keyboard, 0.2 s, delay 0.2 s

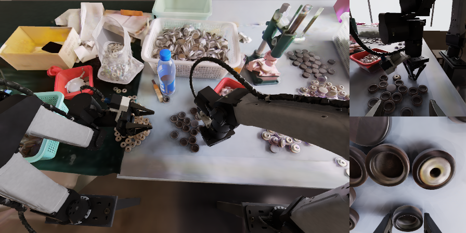R 132 535 184, 1 100 -1, 92 0 40, 37. L -89 418 213, 100 0 -4, -4 -2 -100, 51. Camera 550, -2 88 47, 100 2 0

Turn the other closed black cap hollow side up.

R> a7 r16 w8 x1
